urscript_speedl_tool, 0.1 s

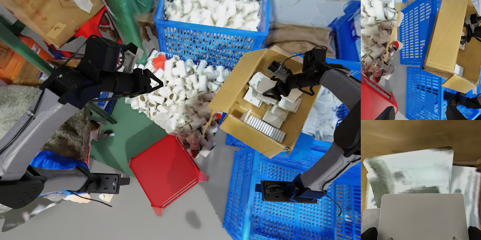R 390 734 396, -48 83 28, 54 3 84, 91. L -95 507 279, 68 68 28, 73 -67 -16, 55. Camera 803, -2 95 31, 100 2 0

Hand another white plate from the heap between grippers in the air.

speedl(in_tool([-0.003, -0.005, 0.004, 0.00, 0.00, 0.00]), a=5) # right
rq_move(0) # right
speedl(in_tool([0.000, 0.000, 0.000, 0.00, 0.00, 0.00]), a=5) # left
rq_move(104) # left
